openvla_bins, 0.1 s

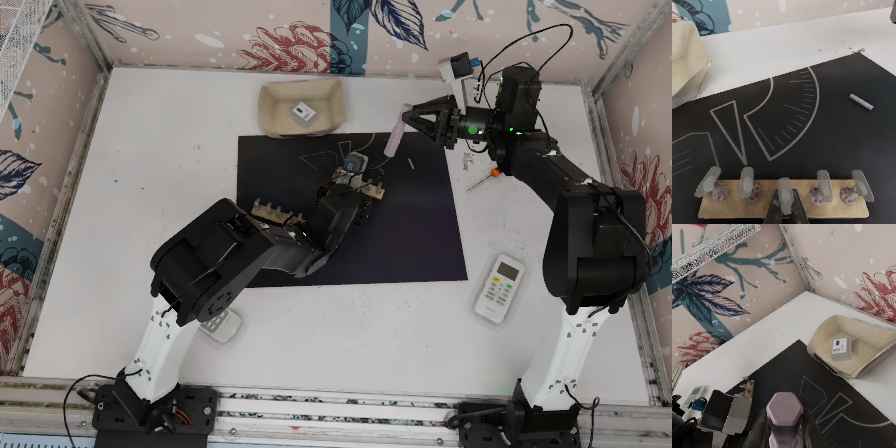R 131 -195 863, -96 -19 23, 29 -56 78, 19. L 41 -79 983, 35 -57 74, 92 36 -16, 5. Camera 891, 2 -42 -91

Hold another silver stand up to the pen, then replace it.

128 128 128 128 128 128 18 128 128 129 128 128 128 5
